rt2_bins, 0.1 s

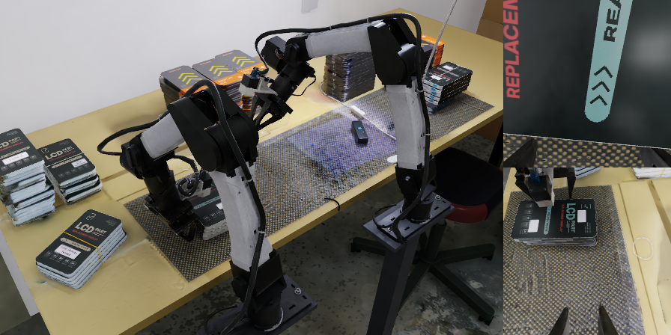R 380 -44 155, 5 75 -66, 100 -8 -2, 21. L 309 236 22, -1 -18 -98, -100 -8 2, 85. Camera -434 589 816, 63 -48 -61, -61 -79 -1

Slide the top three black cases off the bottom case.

0 128 128 128 128 128 128 194 128 128 128 128 128 128 18
